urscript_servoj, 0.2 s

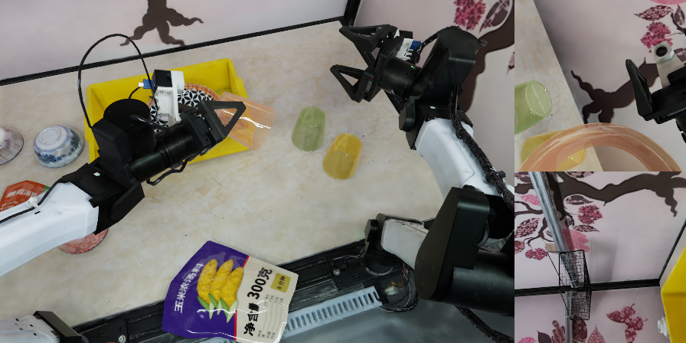R joints -28 59 34 22 -62 90, 323 -309 280, 83 56 -4, -7 3 -100, 79. L joints -50 83 49 25 17 -58, 260 -73 250, 40 -90 -16, -40 -32 86, 71. Camera -112 -12 711, 48 -15 -87, -29 -96 0
servoj([-0.4846, 1.0312, 0.5953, 0.3813, -1.0823, 1.5767]) # right
rq_move(37) # right
servoj([-0.8721, 1.4537, 0.8482, 0.4431, 0.2914, -1.0175]) # left
rq_move(58) # left

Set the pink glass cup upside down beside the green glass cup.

servoj([-0.5505, 1.0962, 0.6656, 0.3245, -1.0155, 1.5847]) # right
rq_move(34) # right
servoj([-0.9015, 1.5034, 0.9393, 0.3193, 0.2922, -0.8784]) # left
rq_move(170) # left
